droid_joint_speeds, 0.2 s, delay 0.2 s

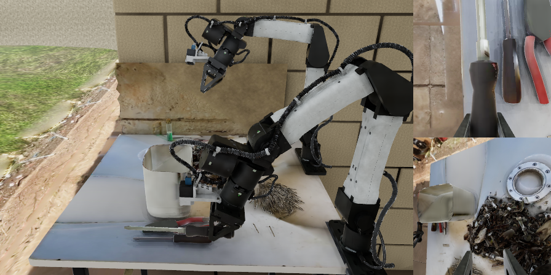R joints -9 89 95 -65 -27 5, 378 -211 272, 52 38 -76, 2 -90 -44, 31. L joints 7 85 50 -31 3 7, 331 262 64, 42 0 -91, -1 -100 0, 26. Camera 316 879 546, 4 -92 -38, -100 -5 0

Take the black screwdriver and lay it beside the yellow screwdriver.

[0.01, -0.03, -0.01, 0.02, 0.00, 0.01, 0.66, 0.00, 0.03, -0.01, 0.04, 0.00, 0.00, 1.00]
